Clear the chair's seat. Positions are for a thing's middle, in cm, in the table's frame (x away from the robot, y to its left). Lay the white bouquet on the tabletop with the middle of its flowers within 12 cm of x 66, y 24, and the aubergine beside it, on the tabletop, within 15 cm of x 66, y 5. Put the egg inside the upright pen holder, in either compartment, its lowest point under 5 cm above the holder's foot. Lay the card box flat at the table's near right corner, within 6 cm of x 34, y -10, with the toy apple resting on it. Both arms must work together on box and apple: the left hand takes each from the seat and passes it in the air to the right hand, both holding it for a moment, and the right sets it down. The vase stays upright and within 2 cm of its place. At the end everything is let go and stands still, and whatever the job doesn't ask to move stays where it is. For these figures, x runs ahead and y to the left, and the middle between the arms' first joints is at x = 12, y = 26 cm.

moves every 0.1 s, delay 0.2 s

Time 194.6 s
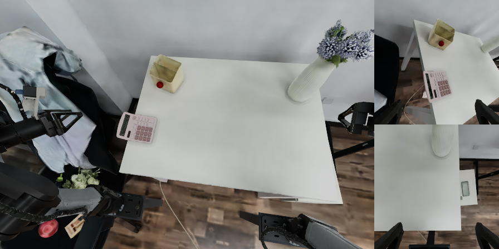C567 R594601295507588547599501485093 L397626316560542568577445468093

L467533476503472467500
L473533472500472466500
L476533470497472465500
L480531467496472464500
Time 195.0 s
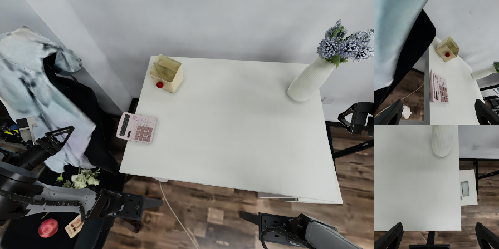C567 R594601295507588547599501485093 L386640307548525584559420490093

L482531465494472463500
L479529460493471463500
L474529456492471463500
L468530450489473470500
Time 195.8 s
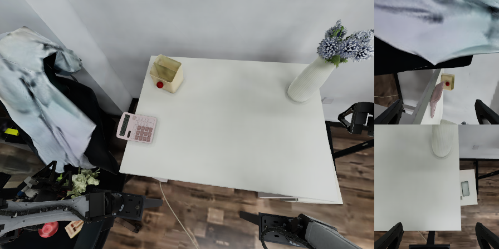C567 R594601295507588547599501485093 L367662277502528596498404528093

L469523447456490502500
L473517453453491506500
L474514455452490509500
L480511461453489511500
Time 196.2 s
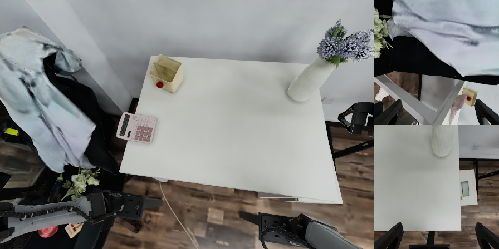C567 R594601295507588547599501485093 L357669260491564577498423564093

L483508466454488513500
L486503471456487517500
L486499473458487521500
L488496476464488522500
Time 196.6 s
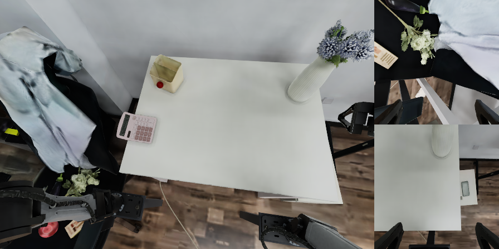C567 R594601295507588547599501485093 L354672252477589540501460591093

L488493478469488522500
L488492481476489519500
L489491485482491517500
L488490488489493512500
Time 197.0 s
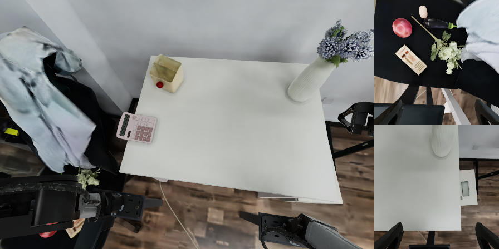C567 R594601295507588547599501485093 L355673248458591508500491600093

L489491491494495509500
L489491494497496507500
L492493497498498505500
L493494498499499505500
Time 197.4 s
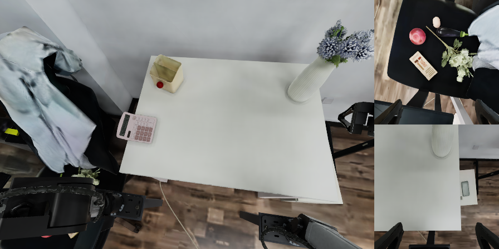C567 R594601295507588547599501485093 L354672245452588498496500600093

L494494499500499504500
L495495500500499504500
L497496500
L498498500
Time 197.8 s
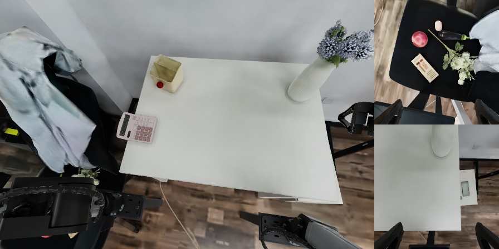C567 R594601295507588547599501485093 L353671245450586497495500600093

hold
hold
hold
hold
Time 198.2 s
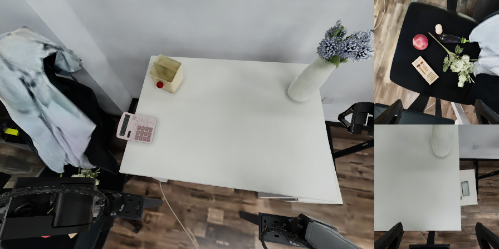C567 R594601295507588547599501485093 L352670245448585497494500600093

L501503501500499496500
L501504501501499492500
L500508501501496484500
L497509500502493478500
L494513501501490471500
L496520502500487465500
L495529504497484462486
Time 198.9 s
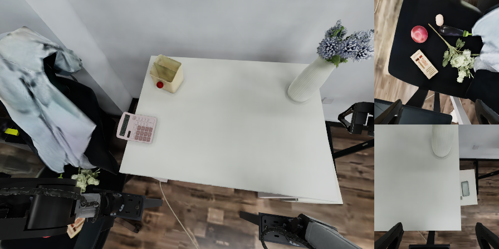C567 R594601295507588547599501485093 L349673246464593496490500599093

L495535504495482462486
L491543505493480468478
L487549505492478474485
L480553508493476485477
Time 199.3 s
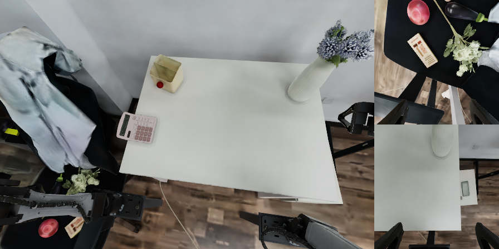C567 R594601295507588547599501485093 L341684248497600491477508597073

L472555510493475494485
L463552512494473502478
L453551513494471509485
L450550513495470512478
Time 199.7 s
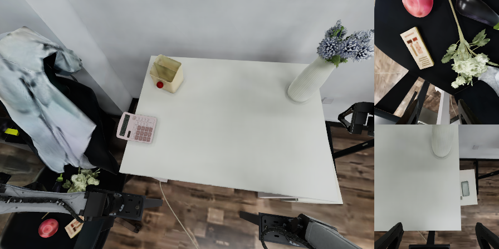C567 R594601295507588547599501485093 L330703253508599486458516589044

L452550513495470513486
L465549507496475510492
L477548502496480507500
L491539496497487502500
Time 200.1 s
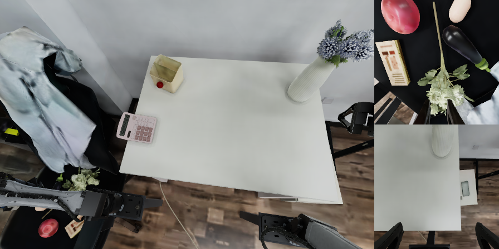C567 R594601295507588547599501485093 L313718259497599484434510574023

L498532493497492500500
L502520493497495498500
L503512493497497498500
L504508493497498497500
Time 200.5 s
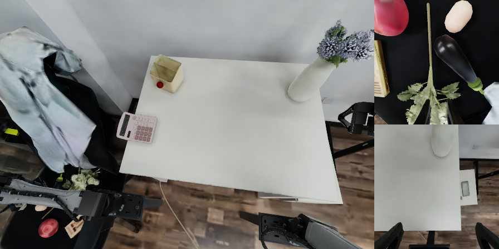C567 R594601295507588547599501485093 L310728259495598483426508567023

L507508493498499496500
L508508494498499496500
L509508494498499495500
L509507495498499496500
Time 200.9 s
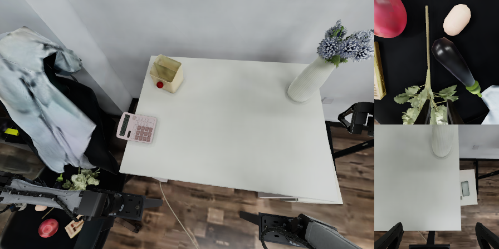C567 R594601295507588547599501485093 L309728259493598482426507567023

L507505496498500496500
L506502497499500497500
L504501498
L503500499
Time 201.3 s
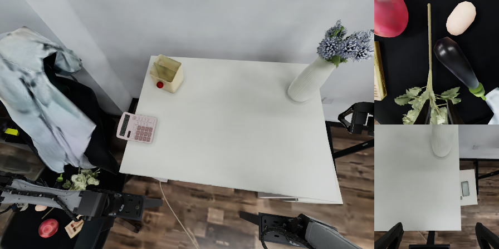C567 R594601295507588547599501485093 L310730258496598481426510566023

hold
hold
hold
L501504499
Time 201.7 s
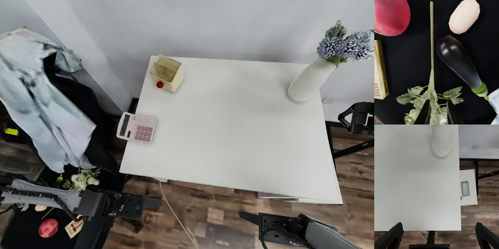C567 R594601295507588547599501485093 L311730258497598481426510566023

L503509498
L505520496
L507530494500502500500
L506540491
L502545490
L497540492
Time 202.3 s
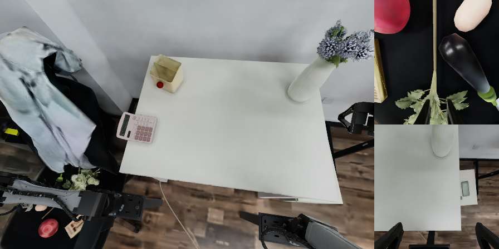C567 R594601295507588547599501485093 L313737257498598480426512566023

L490533494500502504500
L487521497501502505500
L486514498501502505500
L489507499501501504489
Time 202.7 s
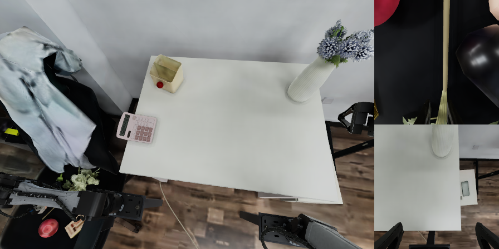C567 R594601295507588547599501485093 L316750254500598480426514566023

L491503500500501503489
L494501500500501502494
L494500501
L496501501
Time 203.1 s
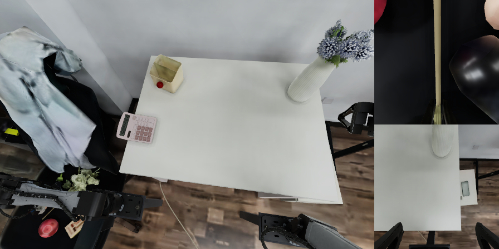C567 R594601295507588547599501485093 L314751254498598480426512566012

L496501501
L497501500500501501494
L498501500500501501494
hold
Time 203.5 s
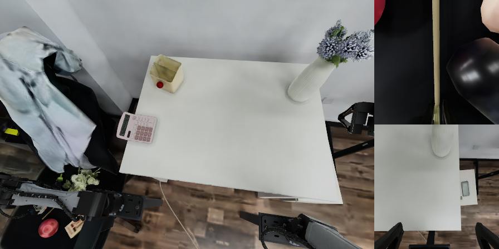C567 R594601295507588547599501485093 L313751254498598480426512567008

hold
hold
hold
hold
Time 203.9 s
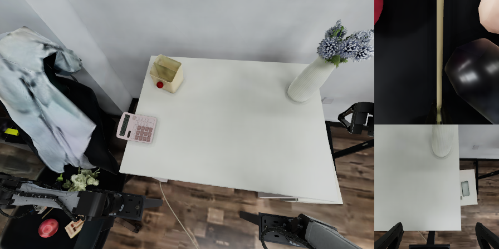C567 R594601295507588547599501485093 L313752254497598480427511567005

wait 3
L500494497
L500488493
L499473485
L495457477
L486438477500503502500
L475424481500506504500
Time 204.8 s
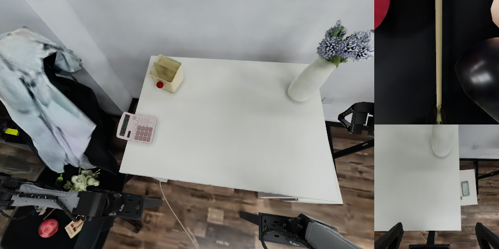C567 R594601295507588547599501485093 L317751250500598480427514567005

L473427491499508504500
L479438498499509503500
L491461502499507500500
L501477502499505498500
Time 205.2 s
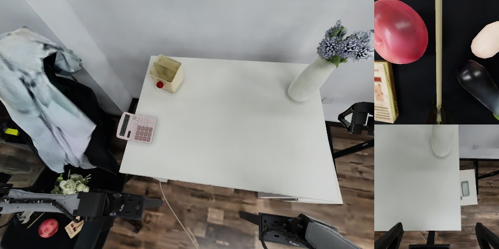C567 R594601295507588547599501485093 L308731244493598479429510570005

L503485503500503497500
L500485503
L497484504
L495484504
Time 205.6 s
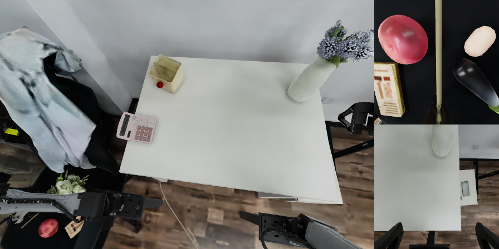C567 R594601295507588547599501485093 L310730244496598479431513572005

L493484503
L492486503
L494491502
L498497501
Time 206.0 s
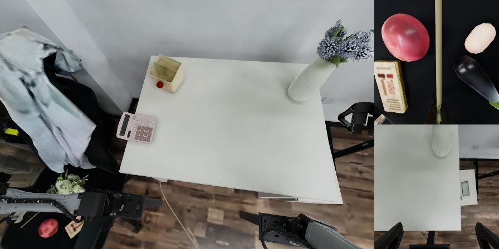C567 R594601295507588547599501485093 L309727245495598479432513572005

hold
L500502501
hold
hold
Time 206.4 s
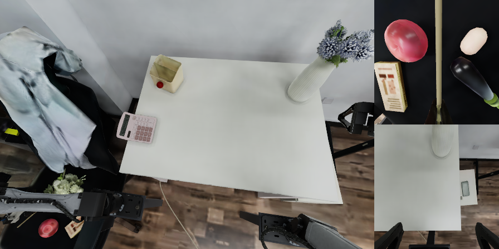C567 R594601295507588547599501485093 L309726245495598479432512572005

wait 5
L501502500
L502502500
L502502500
L502502500
L502502500
L501502500
L500494500499502500500
L499487501499504500500
L496467502498509500500
L494447504496513500500
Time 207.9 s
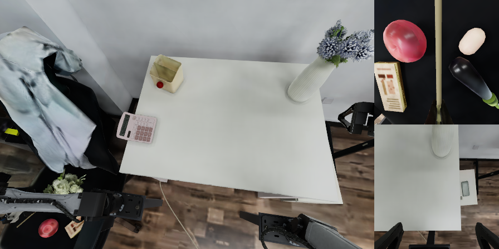C567 R594601295507588547599501485093 L308726245495598479433512573005

L493422506495518500500
L493407508493522501500
L503404509491526499500
L513408509490528496500
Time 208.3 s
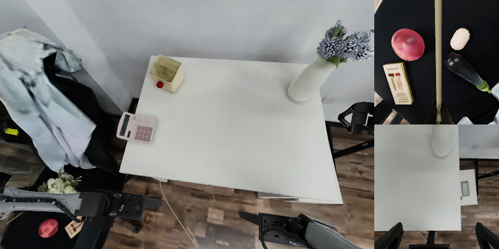C567 R594601295507588547599501485093 L304704249488597478447512584005

L526415510489530493500
L533419510488531492500
L541422512488533491500
L545423514488535491500
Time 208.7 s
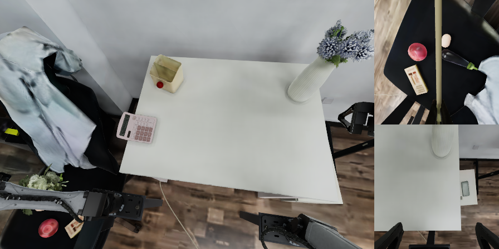C567 R594601295507588547599501485093 L307679254484596476470518594005

L552429515488538489500
L558435516488540488500
L564447516488543486500
L567455517488545486500
